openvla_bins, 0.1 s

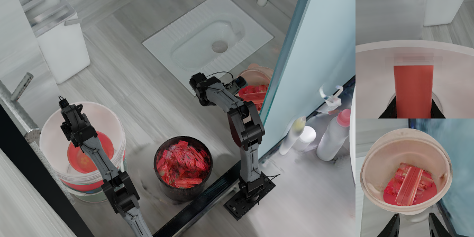R 242 -87 1785, 75 -7 65, 43 80 -42, 38. L -409 16 1740, -39 -19 90, 84 -48 26, 32. Camera 1874, 0 -47 -89

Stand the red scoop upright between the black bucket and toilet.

128 128 128 128 128 128 104 128 124 122 131 126 129 0
